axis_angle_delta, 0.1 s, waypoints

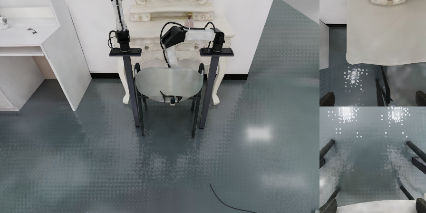R -116 -13 -321, -8 8 -99, -3 100 9, 94. L 279 348 320, 49 1 -87, 1 -100 0, 94. Camera -1133 -3 597, 72 6 -69, 5 -100 -3

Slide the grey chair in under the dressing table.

right position: 5.8 -2.6 -0.4; rotation: -0.68 -0.73 0.05 3.8; gripper: 9.4
left position: 0.0 0.0 0.0
